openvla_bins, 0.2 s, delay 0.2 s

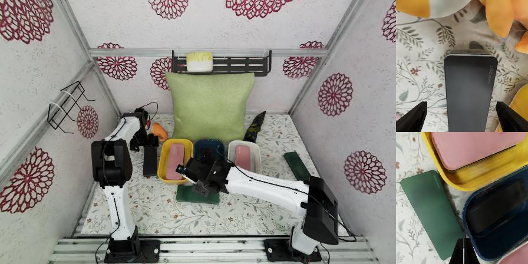R 11 207 700, -16 28 95, 41 -86 32, 0. L -272 89 888, -3 59 81, 99 -12 12, 86. Camera 793, 0 -64 -77

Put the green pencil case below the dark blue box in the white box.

125 140 150 129 127 125 0 128 128 128 128 128 128 255
